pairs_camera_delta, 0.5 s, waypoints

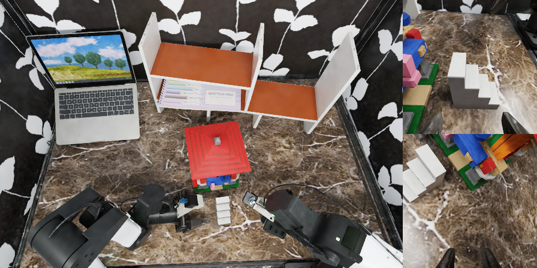R 177 198 686, -26 -5 96, 47 -88 8, 31. L 10 233 749, 93 5 35, 15 84 -52, 64. Camera 818, 1 -49 -87

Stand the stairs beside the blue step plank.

R: position x=+111 y=-76 z=-64 rotation rx=-18.4 ry=+13.1 rz=+44.3 grip=+1 | L: position x=-45 y=+27 z=-18 rotation rx=-5.8 ry=-12.6 rz=+7.2 grip=+1
